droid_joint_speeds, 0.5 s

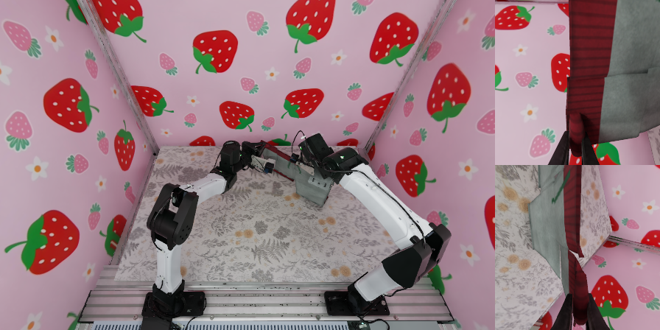R joints 30 91 96 -71 34 -37, 352 -210 284, 58 -31 -76, 64 -40 65, 12. L joints -27 115 78 30 18 91, 512 -6 253, 71 -70 -9, -8 5 -100, 11. Camera -127 52 896, 64 0 -77, 0 -100 -1

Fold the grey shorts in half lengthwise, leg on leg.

[0.78, -0.06, -0.54, -0.11, 0.21, 0.96, 1.00, 0.14, -0.47, -1.10, 0.55, 0.13, 0.03, 1.00]
